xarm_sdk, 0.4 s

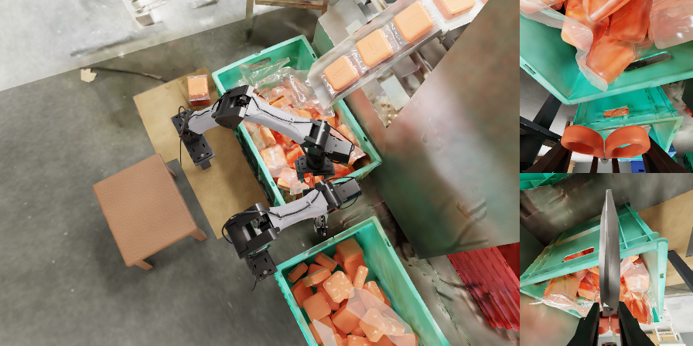R 258 -186 425, 12 29 -95, -92 40 0, 22. L 283 -129 425, -12 -27 -95, 93 -38 -1, 73. Camera -36 -352 1662, 13 25 -96, 88 -48 0
right.set_servo_cartesian([257.9, -186.4, 424.9, 179.8, 18.4, -113.8])
right.set_gripper_position(200)
left.set_servo_cartesian([283.2, -129.3, 424.5, -179.5, 17.4, 68.1])
left.set_gripper_position(673)

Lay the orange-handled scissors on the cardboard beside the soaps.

right.set_servo_cartesian([258.1, -186.4, 424.9, 179.8, 18.5, -113.8])
right.set_gripper_position(609)
left.set_servo_cartesian([283.2, -129.3, 424.5, -179.7, 17.4, 67.5])
left.set_gripper_position(299)
